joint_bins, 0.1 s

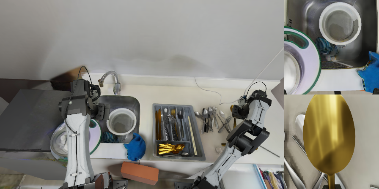R joints -39 136 129 -71 -5 -18, 410 -538 96, 23 -7 -97, -34 -94 -1, 9. L joints 13 78 98 -85 6 12, 274 277 293, 43 -1 -90, 0 -100 1, 92. Camera -69 72 877, 63 0 -78, 3 -100 3

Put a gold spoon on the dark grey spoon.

131 126 124 129 128 129 0 128 128 128 128 128 128 255
